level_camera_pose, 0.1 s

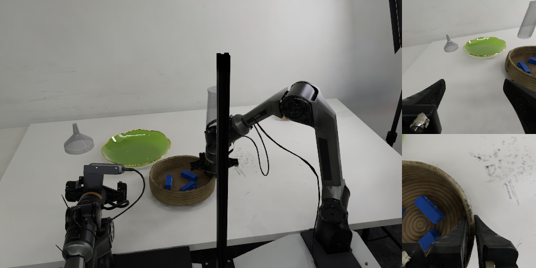R 25 703 964, -3 87 49, 100 -1 9, 11. L -288 620 808, -12 33 94, 99 12 8, 100. Camera 747, -1 50 87, 100 2 0
R506676491497587549600499509011 L428655452488533594599512508100

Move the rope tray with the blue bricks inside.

R504677491495587549600500510000
